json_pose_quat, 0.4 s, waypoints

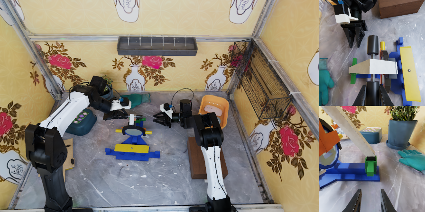R 484 -64 61, 7 99 -14, 100 -7 1, 28. L 397 86 203, 6 -69 -72, -99 8 -15, 19. Camera -133 -62 902, 64 -2 -76, -2 -100 1
{"right": {"position": [0.484, -0.064, 0.061], "rotation": [0.446, -0.550, -0.517, -0.481], "gripper": 0.028}, "left": {"position": [0.397, 0.086, 0.203], "rotation": [0.221, 0.610, -0.700, 0.300], "gripper": 0.019}}

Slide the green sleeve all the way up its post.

{"right": {"position": [0.483, -0.064, 0.061]}, "left": {"position": [0.466, 0.080, 0.231], "rotation": [0.108, 0.539, -0.722, 0.419], "gripper": 0.013}}
